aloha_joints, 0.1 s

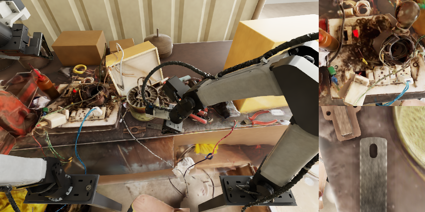R joints 45 103 53 -21 -15 -33, 225 -22 14, 4 42 -91, 99 -16 -3, 45. L joints 12 77 98 -83 5 11, 278 353 313, 47 1 -88, 0 -100 -1, 93. Camera -85 -5 552, 62 1 -79, 1 -100 -1
[0.212, 1.341, 1.702, -1.446, 0.094, 0.190, 1.00, 0.781, 1.791, 0.931, -0.366, -0.270, -0.572, 0.48]

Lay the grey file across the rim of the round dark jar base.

[0.212, 1.341, 1.702, -1.446, 0.094, 0.190, 1.00, 0.778, 1.787, 0.928, -0.367, -0.270, -0.575, 0.00]
